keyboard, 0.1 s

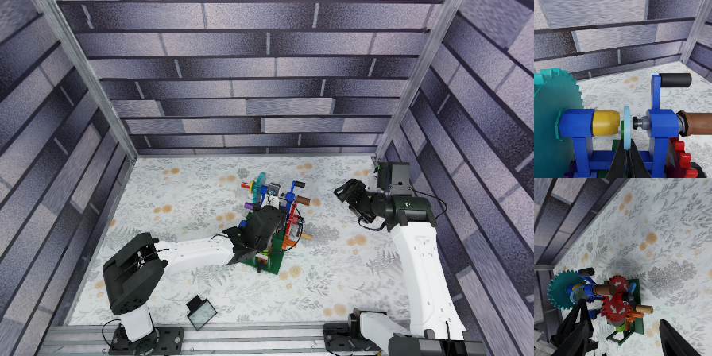R 226 612 420, -31 72 61, 73 60 -34, 66. L 32 696 469, 30 30 91, 95 1 -32, 4. Camera 903, 0 78 63, 100 0 0

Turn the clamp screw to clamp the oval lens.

R> x1 L> f3 w3 x4
